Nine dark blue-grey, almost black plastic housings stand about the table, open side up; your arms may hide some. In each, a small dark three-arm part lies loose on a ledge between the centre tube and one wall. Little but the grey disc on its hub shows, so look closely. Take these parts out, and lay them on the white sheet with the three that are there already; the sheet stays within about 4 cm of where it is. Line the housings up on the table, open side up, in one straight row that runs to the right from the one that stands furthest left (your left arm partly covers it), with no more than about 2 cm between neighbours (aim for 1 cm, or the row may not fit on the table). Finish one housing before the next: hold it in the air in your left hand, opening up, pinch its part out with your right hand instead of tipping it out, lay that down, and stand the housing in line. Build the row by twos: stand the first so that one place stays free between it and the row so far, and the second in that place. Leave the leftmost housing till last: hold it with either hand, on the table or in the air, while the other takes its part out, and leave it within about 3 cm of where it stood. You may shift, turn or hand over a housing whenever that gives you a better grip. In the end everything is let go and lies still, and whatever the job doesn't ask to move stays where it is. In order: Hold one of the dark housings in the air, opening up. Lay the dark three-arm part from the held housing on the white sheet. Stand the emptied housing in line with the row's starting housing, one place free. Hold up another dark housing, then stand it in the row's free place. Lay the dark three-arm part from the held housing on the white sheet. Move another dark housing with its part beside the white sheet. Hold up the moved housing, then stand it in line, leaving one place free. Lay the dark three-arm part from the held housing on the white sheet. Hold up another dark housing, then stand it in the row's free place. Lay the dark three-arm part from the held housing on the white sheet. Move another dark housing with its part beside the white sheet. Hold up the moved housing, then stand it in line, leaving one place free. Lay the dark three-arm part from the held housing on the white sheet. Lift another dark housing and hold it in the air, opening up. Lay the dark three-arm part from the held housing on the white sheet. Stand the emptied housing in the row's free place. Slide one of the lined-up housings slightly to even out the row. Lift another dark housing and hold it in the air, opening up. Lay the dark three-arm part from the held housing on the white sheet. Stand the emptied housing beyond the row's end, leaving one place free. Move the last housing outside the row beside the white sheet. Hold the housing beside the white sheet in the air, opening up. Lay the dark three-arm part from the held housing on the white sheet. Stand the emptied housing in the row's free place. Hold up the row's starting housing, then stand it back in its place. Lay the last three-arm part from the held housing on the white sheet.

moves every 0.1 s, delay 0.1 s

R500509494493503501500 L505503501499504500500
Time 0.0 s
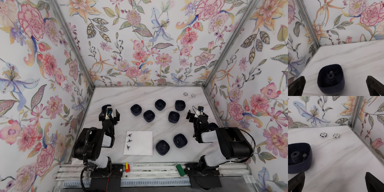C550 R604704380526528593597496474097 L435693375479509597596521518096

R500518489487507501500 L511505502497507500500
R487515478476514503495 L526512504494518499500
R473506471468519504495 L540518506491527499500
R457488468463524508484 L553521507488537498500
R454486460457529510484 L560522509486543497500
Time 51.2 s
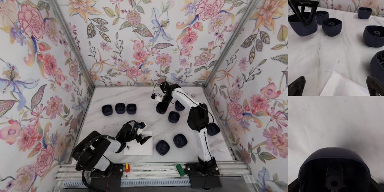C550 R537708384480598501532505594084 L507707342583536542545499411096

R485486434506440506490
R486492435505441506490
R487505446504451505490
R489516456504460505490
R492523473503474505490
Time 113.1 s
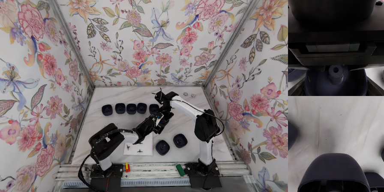C550 R538706362500600499566499424046 L532700358570538561565501424083

R500500501500499500492 L502498500
R500499501501500500485
R500497501501500500489
R500497501501500500492
R500497500501500500492
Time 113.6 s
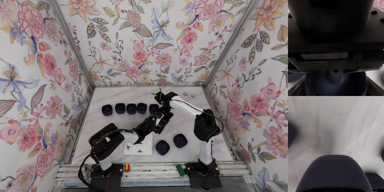C550 R537706362500600498566498425036 L533700358570536561566501424083

R501496500500500500492
R501494499
R502486498500500499490
R502478496
R503469497
R505466496 L500503499
R506470499 L500503499
R509477499 L499503499
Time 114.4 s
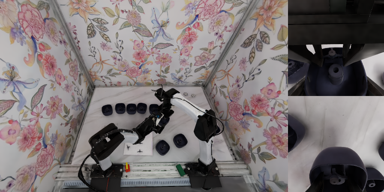C550 R536696363498600501566502425036 L533699358570535562566501425083

R509489498497500498490 L499503500
R509498498497500498490 L499503500
R508502497497500498490 L500503499
R506502498497500498490 L500503499
R504502497498500498490 L500503499
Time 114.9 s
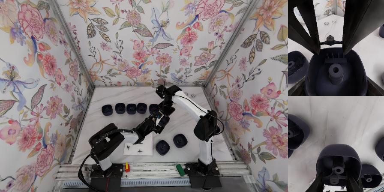C550 R538693364499600501566501425036 L533699358570536562566501425083

R504501497 L499503500
R503500498
R503500498
R503500498
R502500499
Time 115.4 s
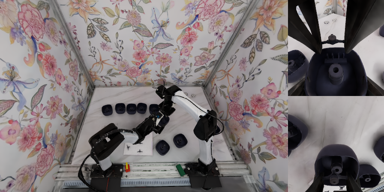C550 R538693363500600499566500425036 L532700358570536561566501425083

hold
hold
hold
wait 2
R499502500 L496500500500501500490
R500505500 L492500500500503500490
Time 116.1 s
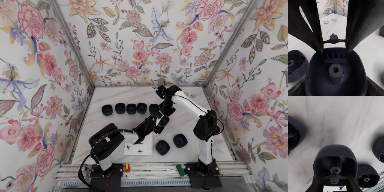C550 R539693363500600499566499425036 L533700358570536561565501424083

R499505501 L474501502499506501490
R498505503501500501490 L454502506499508501490
R494516501502497501490 L446499515499517501490
R490528499502494502490 L452494521499527501490
R473541483502481501490 L474495531499542499490
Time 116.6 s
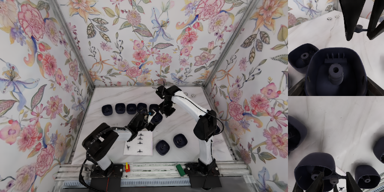C550 R539697363501600499567498426036 L515700366574539554560498420083

R457544471504470502490 L494496537498553498490
R436543454506457503490 L509500538498554497490
R425541445506450504490 L510505529496550497490
R429539449506453505490 L507505510496537498490
R437540456505458505490 L504505499496524498490
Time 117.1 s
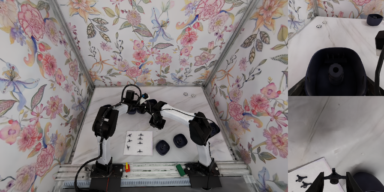C550 R518715343503600500595497468036 L515696395592536514514504401083

R461540471503472502490 L500507484494514499490
R480535482501483500490 L498507484494509499490
R493521494501492501490 L497506487494506499490
R497510499502496501490 L498505491495504498490
R497505499502498502490 L498504493496503498490
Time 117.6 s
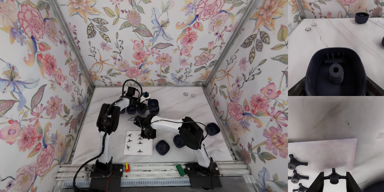C550 R509726335502600501600498493036 L516697393593537504503502400083

R499504498 L498504494496502498490
R500504498 L498504495496502499490
R501504497 L498504497497501499490
R500501498500499500514 L499503498
R499499499500499501511
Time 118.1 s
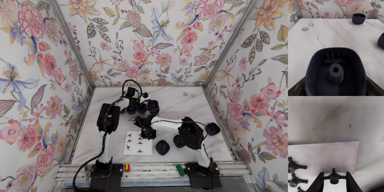C550 R509728335502600502600498493039 L515698391594535500501498400083

R499498499500499501507
R499498499
R501494498499500499500 L504495501499499501490
R503490497 L509490502
R505472496499503499500 L531480506499498501490
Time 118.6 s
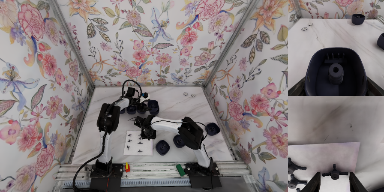C550 R510728335502600501600498494047 L515697391594535500501497400083

R506455496499506499500 L552472509500497501490
R516440493501518501500 L578487510501497501490
R527433489502530503500 L592507510501496501490
R549448480502543502525 L594535513500495502490
R565469473500552500525 L590551516499493502490
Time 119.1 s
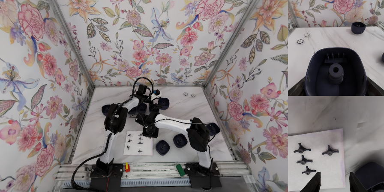C550 R515710332499600504597502474057 L544695391594534495496498400083

R570492472498553498538 L573548518501492501490
R565502476498551498525 L560540517503493500490
R544507484499538499513 L535518518504493499490
R528509491500526500500 L519503518506493498490
R511505498501515501500 L508493514505494498490
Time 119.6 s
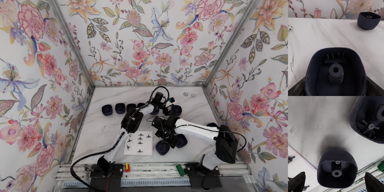C550 R539709321504600500571497430095 L566716391593537494496493400083

R503502501501509501500 L505489513506495498490
R500498502501506501500 L505490512505495498490
R500497502501504501500 L505491511505495499490
R501497501501503501500 L504492511505495499490
R501497501 L504492510505495499490
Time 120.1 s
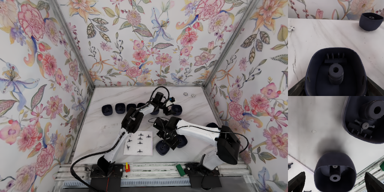C550 R539711321504600501567498426095 L567715393593537496498495400083

R502497501 L504493508504496499490
R502498500 L503494506503498499490
R502500500 L503498503
L502502501
L501512498
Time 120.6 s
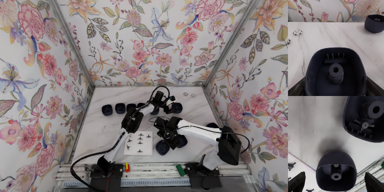C550 R539710322503600501566499425095 L568712396594535501501500400083

L500519497
L500519496
L499516496
L499512496
L498511496
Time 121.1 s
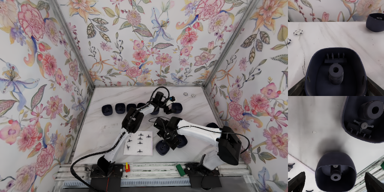C550 R539710322503600501566499425095 L568714396594535502502501400083

L498511496498500502515
L498511496498500502515
L498511496497500502511
L498510497497500502500
L498504498
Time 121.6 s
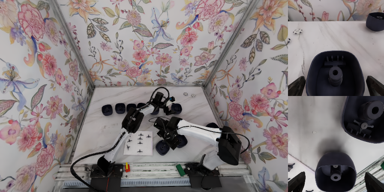C550 R539710322503600501566499425095 L567715396594535502502500400096

L498500498497500502500
L496481498498499502500
L495463499498498501500
L480440495500492500500
L466416493504486499500
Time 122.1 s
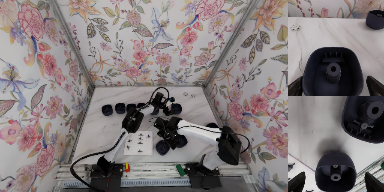C550 R539710322503600501566499425095 L565716394592539501504495400096

L443411487507478497500
L428415489510472495500
L414441488509468497500
L411462489507467498500
L411475487505467499500
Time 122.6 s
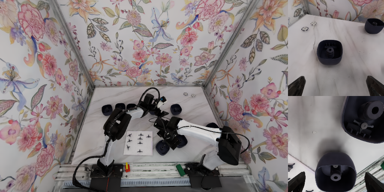C550 R539710322503600501566499425095 L536698381586543528533496406096

L411478484505467500500
L411476483505467500500
L410475482505467500500
L413477482505468500500
L416482481504470500500
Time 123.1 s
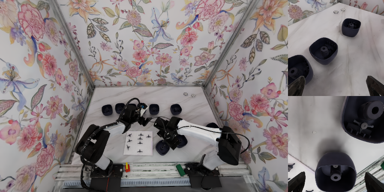C550 R539710322503600501566499425095 L500696368566546559568498426096

L435486485503477500500
L452490489501483500500
L474494495500490501500
L486498497499494501500
L492499498499496501500
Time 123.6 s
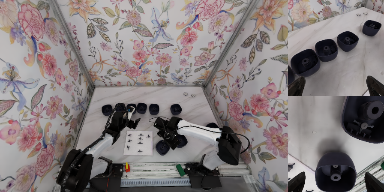C550 R539710322503600501566499425095 L483692364553544572581500441096

L494498499
L495496499
L495495499
L496495499
L497497500
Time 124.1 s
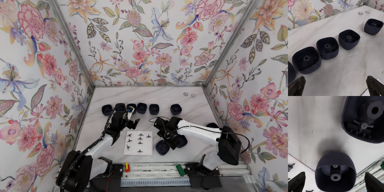C550 R539710322503600501566499425095 L482692363551545573582500443096

L498499500
hold
hold
hold
hold
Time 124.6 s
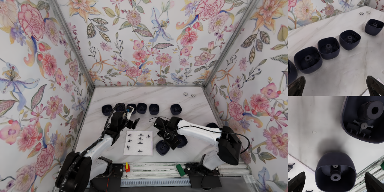C550 R539710322503600501566499425095 L481692363551545574582500443096

R499502501500501500500
R498505501501503501500
R497515501
R496524502
R494524501
R491522500501501501500
R486515497
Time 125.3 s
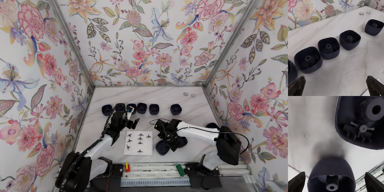C550 R541716320504600501564498423095 L481692363551545574582500443096

R483510494
R483506493
R485505494
R489504498
R490503500
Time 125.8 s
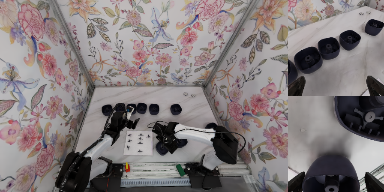C550 R538718318504600501564498423095 L481692363551545574582500443096

R491502502
R492502502
R491502502
R491502502
R492501502500499501492
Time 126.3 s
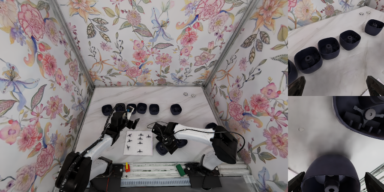C550 R538719318505600501563498423095 L481692363551545574582500443096

R493499502500499501492
R496498502500500501484
R498499500500500501484
R500500499500499500485
R501500499499500500492
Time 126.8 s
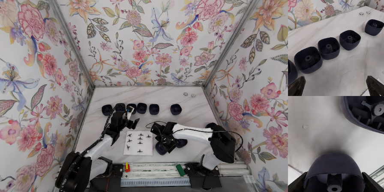C550 R536719318503600501563499423084 L481692363551545574582500443096

R504496497499499499492
R506492497498499498492
R506475499498499497490 L501501496
R505458503498498497490 L501503491
R501450524499497499490 L506506470501503499500
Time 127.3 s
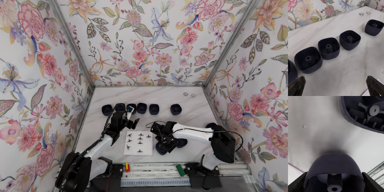C550 R535714319504600501564498423084 L481692363550544574583500444096

R500451541499497499490 L511509452502505499500
R501468561498498498490 L528506441504508496500
R500487570497497496490 L539504441505509495500
R502501558496496495490 L556507457504510495500
R503503543497496496490 L567509474504509494500
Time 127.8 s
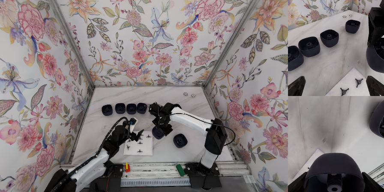C550 R529701345501600503562502422084 L495693339565536567571501430096

R505500520498497497490 L564509493503506496500
R505497507498497498490 L558506501503504496500
R506498500498498498490 L539486508505501493500
R505499499 L529473510507500490500
R504500499 L515478507505499492500
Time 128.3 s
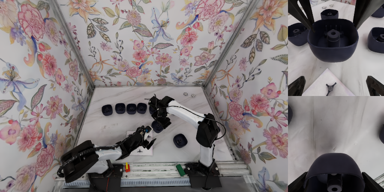C550 R530701350502600502564500423084 L514702336569540560565502424096

R504500499 L508488504503499496500
R504500500 L507493502
R503500500 L506493502
L507494501
L507494501
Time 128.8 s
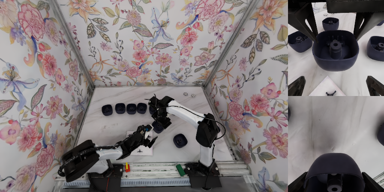C550 R530701350503600501565498424084 L514701337570538561565501424096

L506495501
L503495502
L501498501
hold
hold
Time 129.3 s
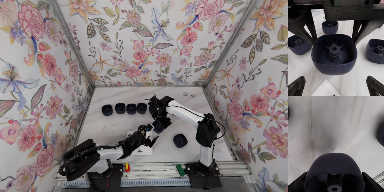C550 R530701350503600500565498424084 L516699337570536561565501424096

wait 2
L502500502500499500500
L503499503500498500500
L510498509
L516498514
L520499518
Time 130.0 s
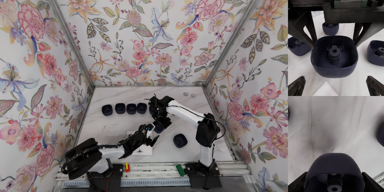C550 R530701350503600500565498424084 L519699339569537562566502425096

L520500518
L513499513
L507499509
L502499504
L500500502
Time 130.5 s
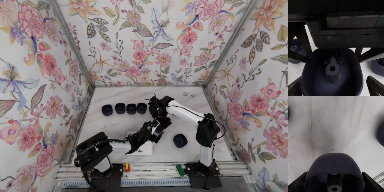C550 R530701350503600500565498424084 L525699344569536563567501426096

hold
hold
hold
hold
L501501499499501500492
